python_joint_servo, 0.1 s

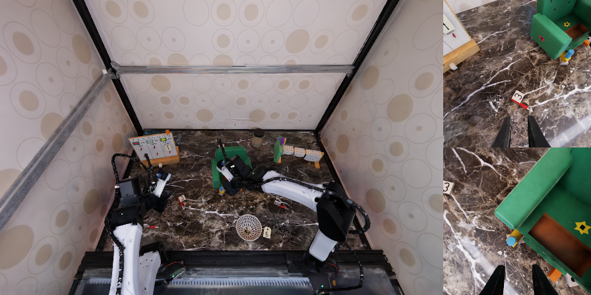R joints 48 101 74 -31 1 4, 293 27 110, 35 39 -85, 71 -70 -3, 29. L joints 14 43 40 -49 30 34, 223 277 179, 65 -35 -67, -48 -88 -1, 20. Camera -123 63 884, 64 -1 -77, -1 -100 1
right.servo_j([0.846, 1.764, 1.295, -0.546, 0.018, 0.064])
right.gripper.move(0.029)
left.servo_j([0.253, 0.749, 0.705, -0.859, 0.523, 0.588])
left.gripper.move(0.020)

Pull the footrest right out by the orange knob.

right.servo_j([0.845, 1.776, 1.297, -0.677, 0.189, 0.445])
right.gripper.move(0.030)
